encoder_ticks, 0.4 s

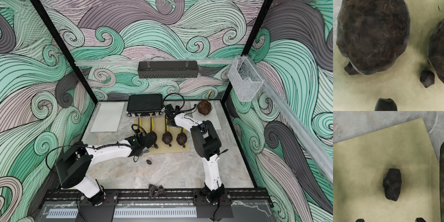R joints 28 120 87 -33 20 36, 455 -128 66, 50 -12 -86, -22 -97 0, 41. L joints -50 95 55 -35 -28 -60, 269 103 66, 52 12 -85, 22 -97 -1, 20. Camera -128 -67 880, 65 0 -76, -1 -100 -1
2368,3410,3041,1668,2270,2462,41,1474,3129,2671,1652,1724,1370,20

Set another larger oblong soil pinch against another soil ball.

2364,3414,3042,1673,2277,2472,43,1474,3129,2671,1652,1724,1370,14
